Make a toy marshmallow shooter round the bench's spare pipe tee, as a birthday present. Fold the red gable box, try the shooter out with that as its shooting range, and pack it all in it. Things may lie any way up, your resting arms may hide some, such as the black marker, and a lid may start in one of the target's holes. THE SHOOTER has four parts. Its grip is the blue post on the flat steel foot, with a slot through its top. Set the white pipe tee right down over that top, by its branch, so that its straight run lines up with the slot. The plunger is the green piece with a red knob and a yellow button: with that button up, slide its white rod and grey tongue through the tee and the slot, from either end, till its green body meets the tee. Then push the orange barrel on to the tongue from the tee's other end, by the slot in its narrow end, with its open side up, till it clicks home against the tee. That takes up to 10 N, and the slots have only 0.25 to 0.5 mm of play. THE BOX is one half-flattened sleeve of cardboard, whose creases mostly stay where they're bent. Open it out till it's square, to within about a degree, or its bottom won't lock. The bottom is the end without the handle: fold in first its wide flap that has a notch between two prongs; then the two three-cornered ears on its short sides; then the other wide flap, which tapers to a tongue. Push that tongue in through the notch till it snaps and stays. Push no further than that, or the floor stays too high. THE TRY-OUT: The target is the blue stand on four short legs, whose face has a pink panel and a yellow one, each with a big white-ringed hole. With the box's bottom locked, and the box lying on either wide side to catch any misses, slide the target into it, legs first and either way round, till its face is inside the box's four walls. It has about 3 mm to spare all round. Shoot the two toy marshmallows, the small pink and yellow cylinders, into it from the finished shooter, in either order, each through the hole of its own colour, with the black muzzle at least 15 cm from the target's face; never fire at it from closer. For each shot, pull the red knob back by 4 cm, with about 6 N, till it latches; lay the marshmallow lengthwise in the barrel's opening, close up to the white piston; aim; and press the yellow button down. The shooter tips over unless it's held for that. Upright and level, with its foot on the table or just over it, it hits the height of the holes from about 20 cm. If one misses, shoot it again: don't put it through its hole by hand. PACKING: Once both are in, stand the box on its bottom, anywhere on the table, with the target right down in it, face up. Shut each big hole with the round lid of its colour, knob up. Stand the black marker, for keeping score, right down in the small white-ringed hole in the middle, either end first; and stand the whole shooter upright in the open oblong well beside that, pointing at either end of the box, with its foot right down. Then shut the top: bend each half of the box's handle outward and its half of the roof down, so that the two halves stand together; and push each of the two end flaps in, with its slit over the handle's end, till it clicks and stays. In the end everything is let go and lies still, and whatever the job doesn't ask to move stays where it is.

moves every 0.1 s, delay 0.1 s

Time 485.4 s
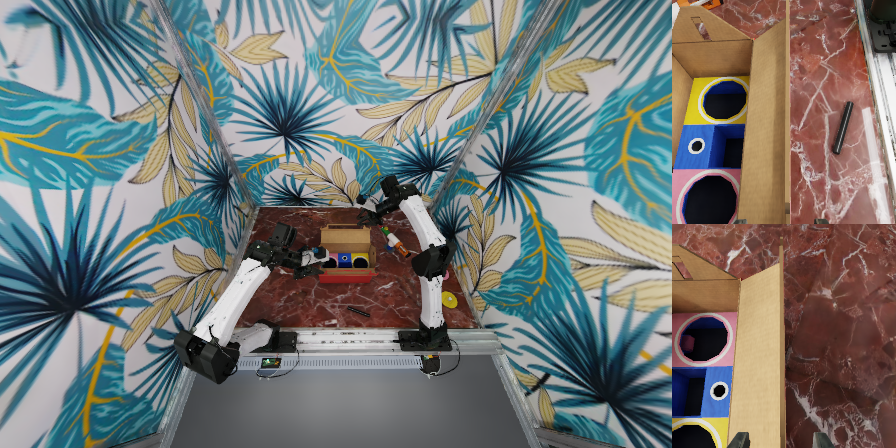C551 R526660380425566499501502600030 L492659325578562507502507400030

R490490500503497507500 L501493496
R490490500503497507500 L501493496
R490490500503498507500 L501493496
R490490500503498507500 L501494497
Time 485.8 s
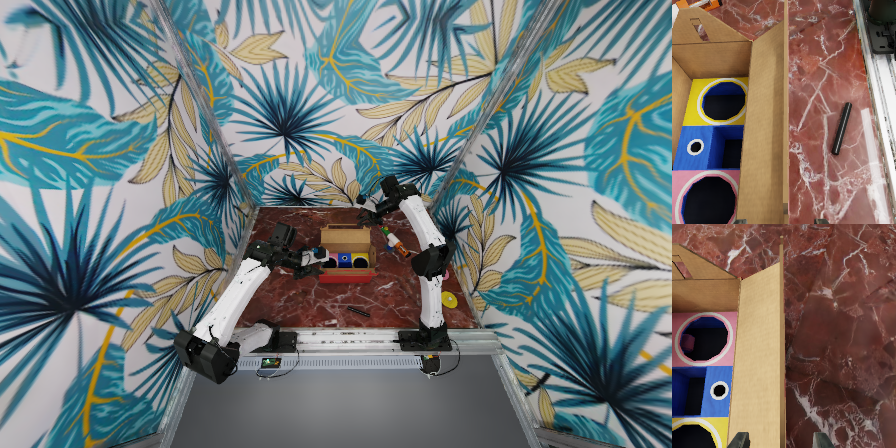C551 R526660380425566499501503600030 L492658325578562506502507400030

R490490500502498507500 L500497498
R490487499503498507500
R490486500503498507500
R490486500503498507500
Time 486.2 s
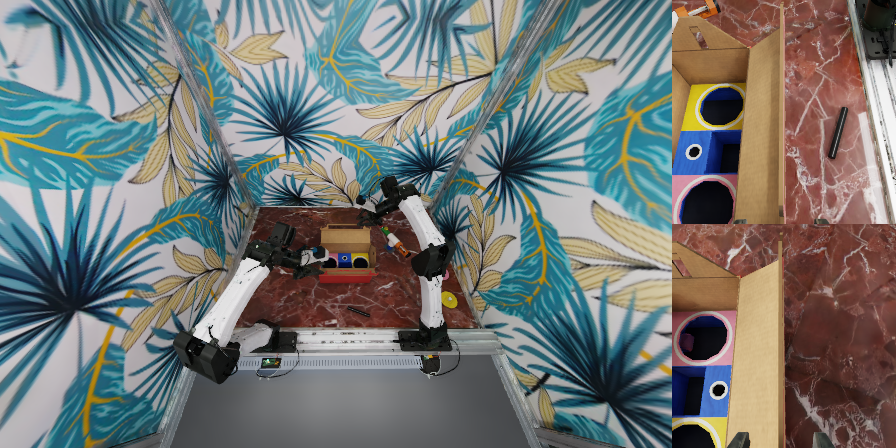C551 R526661380425566499501503600030 L492657324579561505501507400030

R490486500503498507500
R490486500503498507500
R490486499503498507500
R490487500503498506500
R492489500503498505500
